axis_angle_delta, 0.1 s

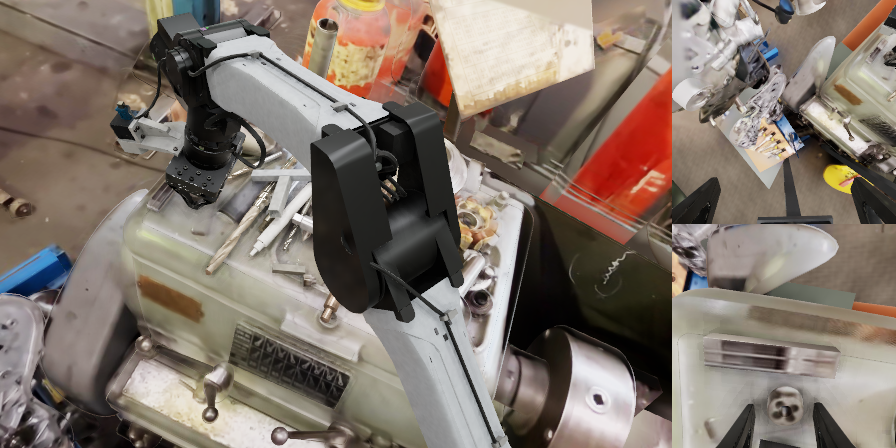R 494 -45 29, 13 12 -98, 85 -52 5, 44. L 270 270 304, 46 -2 -89, -1 -100 2, 95. Camera 68 -11 558, 51 -31 -80, -29 -94 18

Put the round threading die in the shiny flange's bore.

right position: 0.2 0.3 -0.1; rotation: 0.48 -0.59 -0.65 0.8; gripper: 4.3
